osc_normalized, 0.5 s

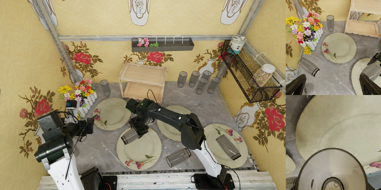R 250 104 81, -18 26 -95, -82 -57 -1, 65. L 205 336 321, 79 -3 -61, -4 -100 1, 91. Camera -125 61 887, 64 0 -77, -2 -100 -1

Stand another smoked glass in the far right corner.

[0.223, -0.253, 0.081, -0.154, -0.237, 0.076, 0.47, 0.000, 0.000, 0.000, 0.000, 0.000, 0.000, -1.00]
